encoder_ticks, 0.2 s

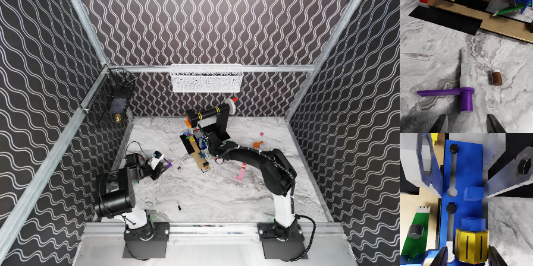R joints 42 118 84 -24 14 9, 404 2 74, 55 16 -82, 44 -89 12, 40. L joints 18 91 31 0 49 47, 317 272 51, 55 -61 -57, -70 -71 8, 40. Camera -125 62 900, 63 0 -78, 0 -100 0
2525,3388,3002,1775,2211,2149,40,2248,3081,2397,2053,2603,2578,40

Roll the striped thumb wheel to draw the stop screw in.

2464,3339,2959,1846,2007,2191,40,2248,3081,2397,2053,2603,2578,40
